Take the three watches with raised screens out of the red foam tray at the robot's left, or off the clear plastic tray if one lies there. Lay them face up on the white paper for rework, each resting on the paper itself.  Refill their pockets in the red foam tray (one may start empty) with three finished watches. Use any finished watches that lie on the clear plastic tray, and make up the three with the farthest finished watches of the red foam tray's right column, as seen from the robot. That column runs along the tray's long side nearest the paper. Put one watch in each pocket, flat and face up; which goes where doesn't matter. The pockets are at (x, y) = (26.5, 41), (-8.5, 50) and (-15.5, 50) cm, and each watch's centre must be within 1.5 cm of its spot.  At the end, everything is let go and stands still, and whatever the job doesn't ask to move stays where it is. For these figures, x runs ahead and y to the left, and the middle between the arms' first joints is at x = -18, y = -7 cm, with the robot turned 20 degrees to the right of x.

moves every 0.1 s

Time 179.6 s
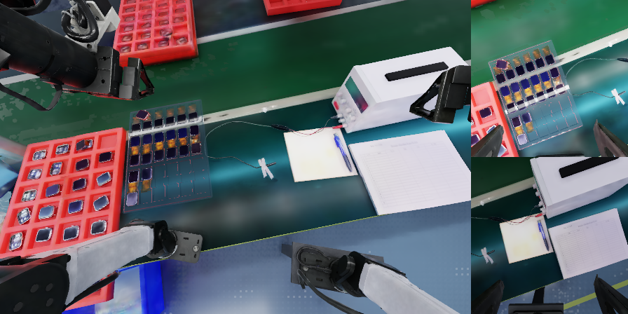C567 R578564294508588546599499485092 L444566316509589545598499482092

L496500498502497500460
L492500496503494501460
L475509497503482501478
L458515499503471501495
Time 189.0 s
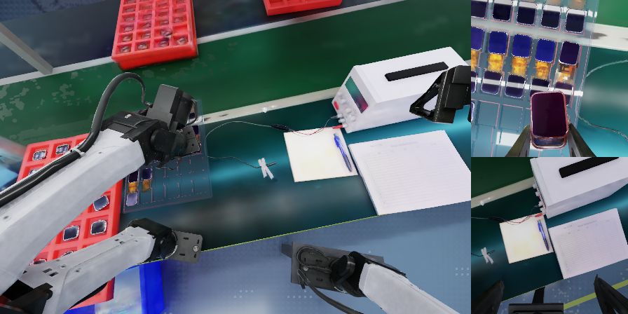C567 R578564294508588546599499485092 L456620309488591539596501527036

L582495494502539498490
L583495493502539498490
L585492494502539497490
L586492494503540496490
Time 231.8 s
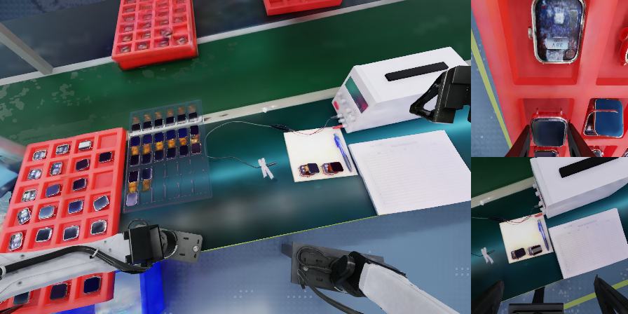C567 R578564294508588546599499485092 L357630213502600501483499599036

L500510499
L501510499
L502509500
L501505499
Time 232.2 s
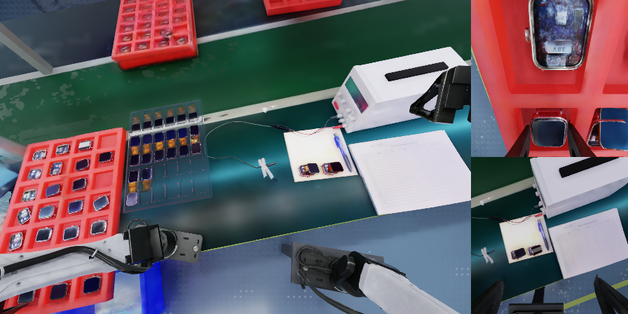C567 R578564294508588546599499485092 L357633213502600501483499599036

L501502499
hold
hold
L501501499500500500514
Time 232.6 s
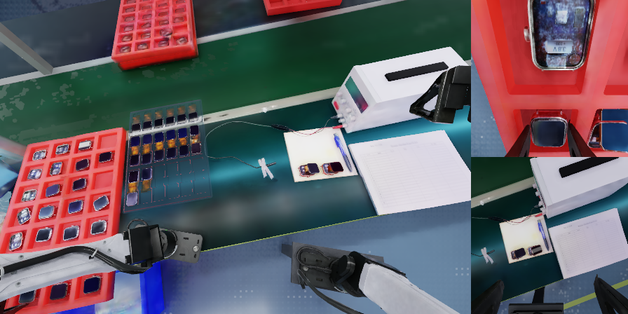C567 R578564294508588546599499485092 L357634213502600501483499599038

L501501499500500500505
L498486498499500502500
L495472499499500504500
L494461499499500505500
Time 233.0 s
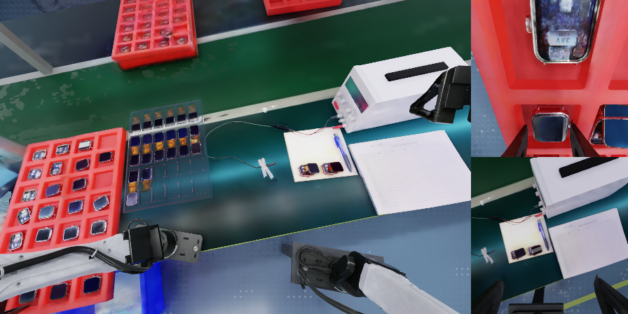C567 R578564294508588546599499485092 L358633213505600502483499599041

L490452497498500507500
L489450500497500509500
L489452503497500511500
L491468517497501515500
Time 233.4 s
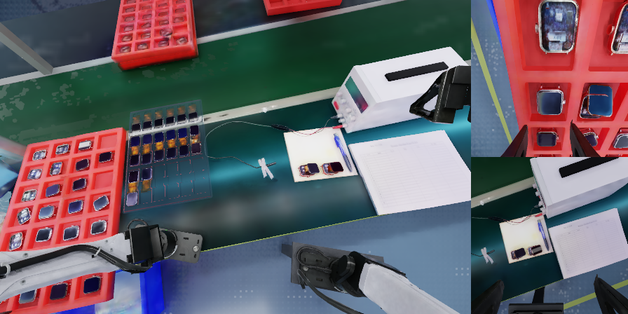C567 R578564294508588546599499485092 L358623213500600500483500599041

L492481530497501519500
L498489542497501519500
L501492546499500517500
L501495535500499513500
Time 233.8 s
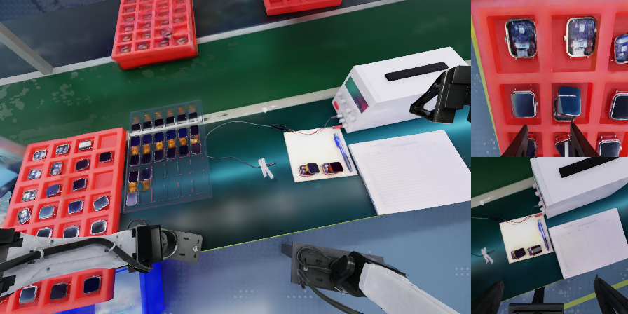C567 R578564294508588546599499485092 L356623224482598496486502599041

L500498523501498509500
L500503512501498505500
L500505508501498502500
L499501507
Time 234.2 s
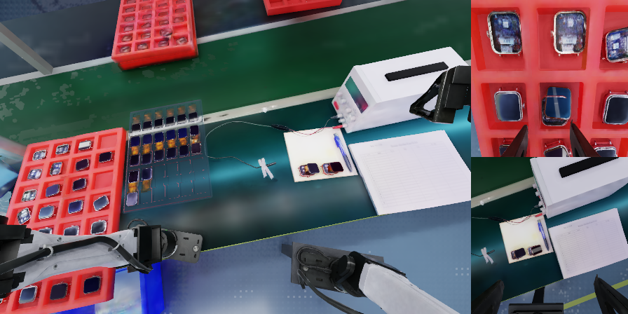C567 R578564294508588546599499485092 L357626226478598496485501599041

L498499507
L498498507
L498497506
L498496506
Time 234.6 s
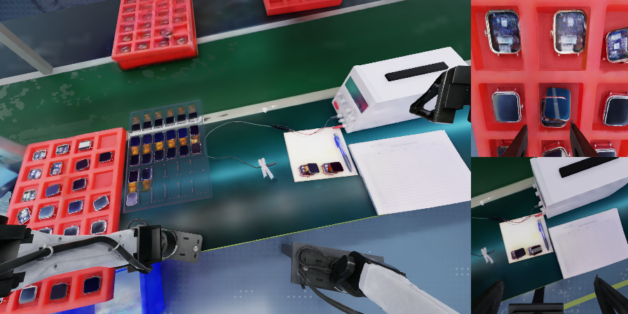C567 R578564294508588546599499485092 L357626227478598496484501599041

L498496506
L498496505
L498496503
L499497501
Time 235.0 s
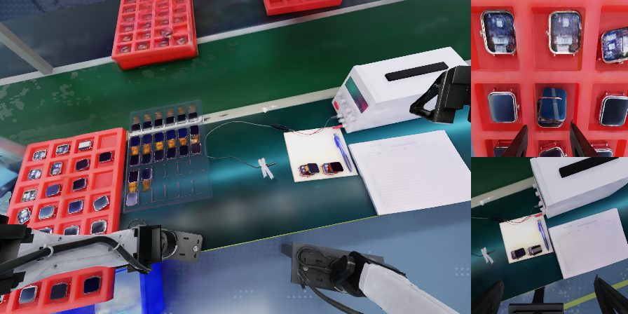C567 R578564294508588546599499485092 L357626228478597496484501599041

L499497500
L499497500
L500497500
L500497500
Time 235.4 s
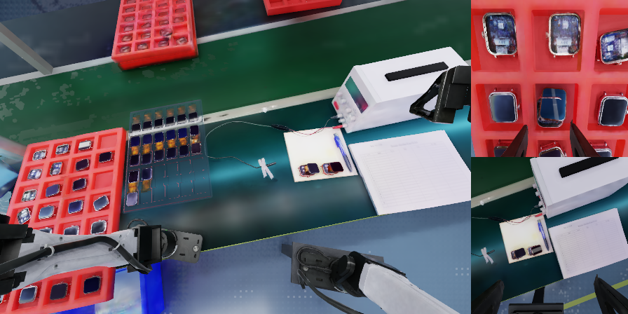C567 R578564294508588546599499485092 L357626228477597496484501599041

hold
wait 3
L499503501
L498506502
L497509503500501500500
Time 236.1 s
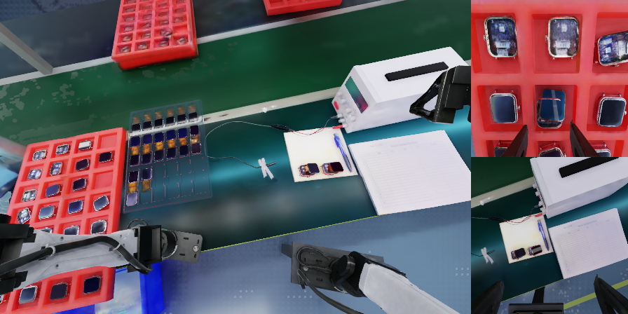C567 R578564294508588546599499485092 L356625228476597496484501599041

L498511504
L500511503
L501510502
L501509501
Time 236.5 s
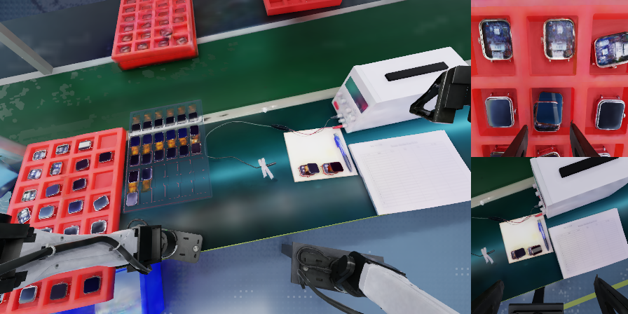C567 R578564294508588546599499485092 L355626229475597496485501599041

L501509501
L501509500
L501509500
L501509500
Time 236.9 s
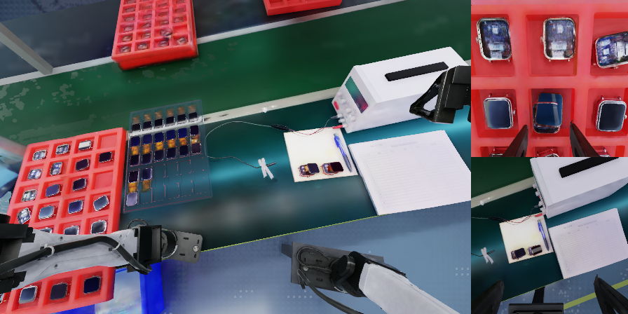C567 R578564294508588546599499485092 L355627229475597496485500599041

L501507500
L501506500
L501506500
L501506500
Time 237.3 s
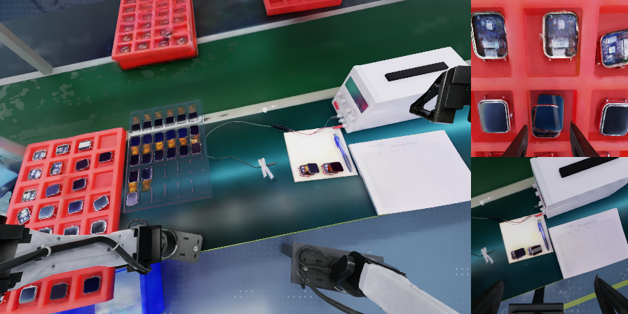C567 R578564294508588546599499485092 L356629229476597496485500599041

L501505500
L499503503
L498502506
L498501508
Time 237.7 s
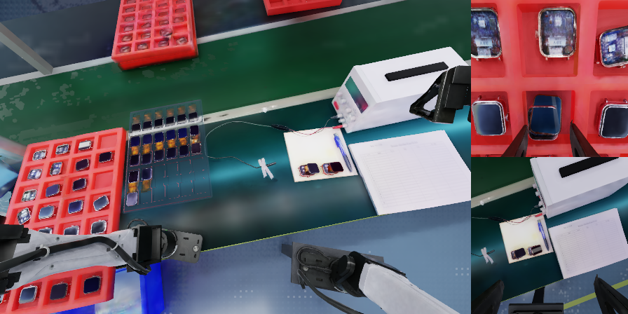C567 R578564294508588546599499485092 L356630230477597496485501599041

L498500507
L498501507
L498500506
L498501505
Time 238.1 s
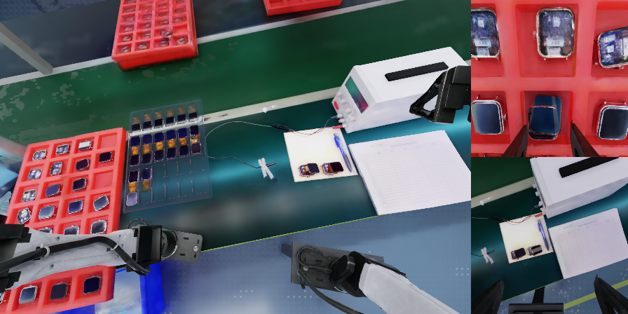C567 R578564294508588546599499485092 L356630230477597494484502599041

L498501505
L499500504
L499501504
L499500504
L499500504
L499500504
L499500504
L499500503
L499500503
L499500503
L499500503
L499500503
L499500503
L499500503
L499500502
L499500502
hold
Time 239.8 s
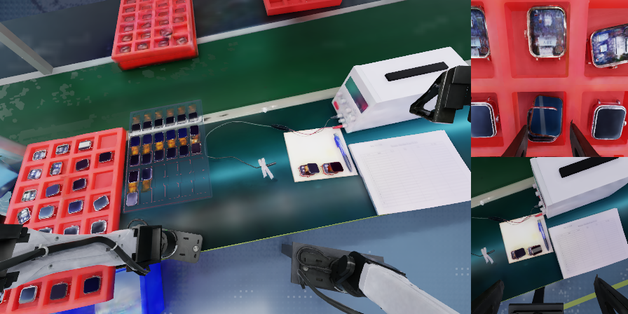C567 R578564294508588546599499485092 L355631233477597498486499599041

L499498498
L500496492497499501500
L500496492497499501500
L500496493497498501500
L500496494497498501500
L500496495497498501500
L499496496497497501500
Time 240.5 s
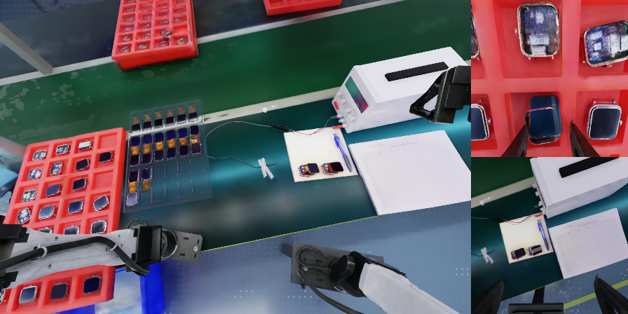C567 R578564294508588546599499485092 L355631233477597499486498599041

L499496496497497501500
L499496496497498501500
L499496496497498501500
L499496496497499501500
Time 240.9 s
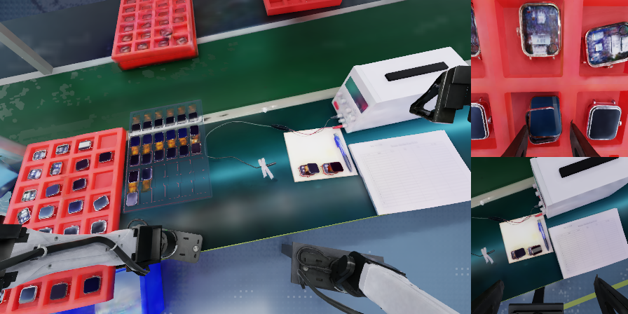C567 R578564294508588546599499485092 L355631233477597499485498599041

L499496497
L499496497
L499496498
L499497498
